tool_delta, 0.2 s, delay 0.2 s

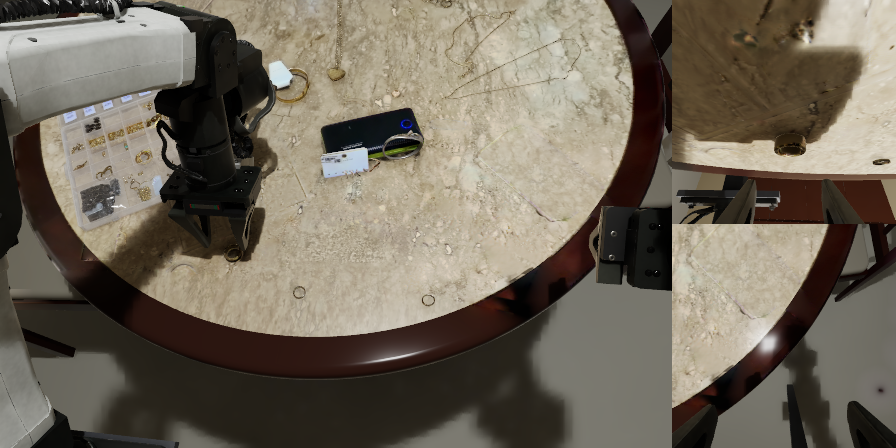R 275 446 192, 6 88 48, 99 -1 -11, 89. L -177 525 250, -4 91 -42, 99 0 -10, 44. Camera 568, -6 89 45, 100 7 0

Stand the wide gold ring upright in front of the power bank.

R500500500500500500501 L512502517500502500499
